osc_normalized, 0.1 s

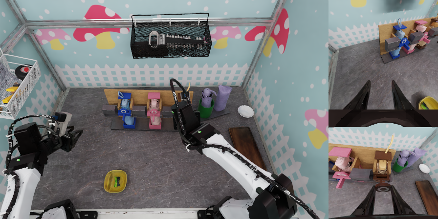R 363 -161 237, 84 -5 -54, 1 -99 10, 35. L 297 290 211, 80 -37 -47, -42 -91 0, 43. Camera -116 -70 882, 61 0 -79, -1 -100 0

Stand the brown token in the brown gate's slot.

[0.034, -0.005, -0.039, 0.001, 0.006, -0.002, 1.00, 0.000, 0.000, 0.000, 0.000, 0.000, 0.000, 0.11]
